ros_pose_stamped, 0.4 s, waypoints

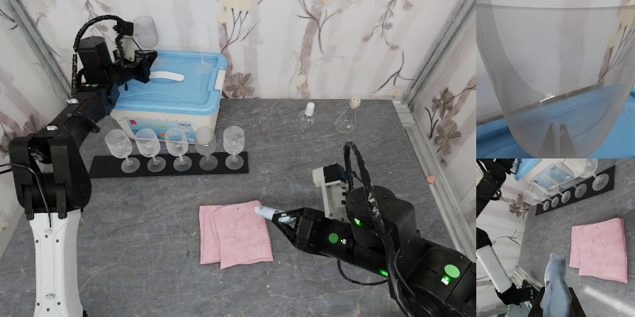R 209 -74 220, 50 70 -51, 15 -65 -74, 21. L 706 255 214, 86 -48 -16, -48 -88 2, 7. Camera -6 -2 712, 58 2 -81, 2 -100 -1
right_pose: {position: {x: 0.2090, y: -0.0744, z: 0.2196}, orientation: {x: -0.868, y: 0.042, z: -0.267, w: 0.416}}
right_gripper: {position: 0.0208}
left_pose: {position: {x: 0.7061, y: 0.2548, z: 0.2138}, orientation: {x: 0.738, y: -0.183, z: 0.626, w: 0.170}}
left_gripper: {position: 0.0067}

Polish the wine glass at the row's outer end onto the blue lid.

right_pose: {position: {x: 0.2091, y: -0.0745, z: 0.2196}, orientation: {x: -0.868, y: 0.043, z: -0.266, w: 0.416}}
right_gripper: {position: 0.0000}
left_pose: {position: {x: 0.7066, y: 0.2555, z: 0.2086}, orientation: {x: 0.736, y: -0.184, z: 0.629, w: 0.168}}
left_gripper: {position: 0.0326}
